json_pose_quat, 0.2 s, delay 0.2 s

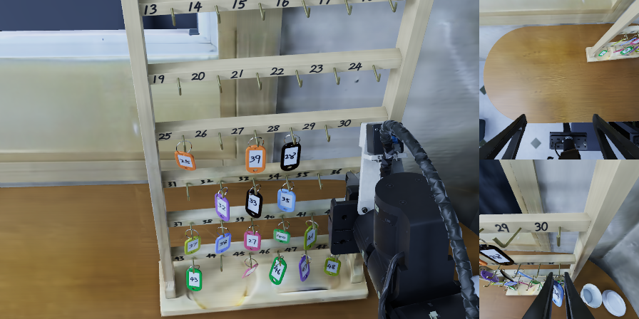R 471 -137 309, 93 10 -36, 10 -100 -1, 17. L 272 278 321, 48 1 -88, 1 -100 -1, 93. Camera -4 4 949, 62 -1 -78, 0 -100 1
{"right": {"position": [0.471, -0.137, 0.309], "rotation": [0.032, -0.824, -0.037, -0.565], "gripper": 0.017}, "left": {"position": [0.272, 0.278, 0.321], "rotation": [0.005, -0.969, -0.001, -0.248], "gripper": 0.093}}

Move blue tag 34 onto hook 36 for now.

{"right": {"position": [0.475, -0.136, 0.298], "rotation": [0.029, -0.829, -0.040, -0.557], "gripper": 0.013}}
